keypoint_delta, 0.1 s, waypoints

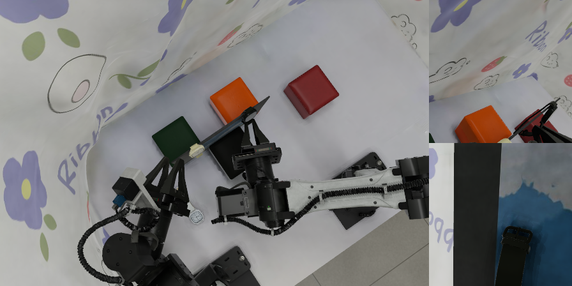R 76 765 124, -14 28 95, -99 4 -15, 13. L -84 662 33, 26 16 95, 85 -50 -14, 31. Camera 977, 0 99 11, 100 0 0

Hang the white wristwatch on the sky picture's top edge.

R499497501493505497501501499 L502500500501498500493502501
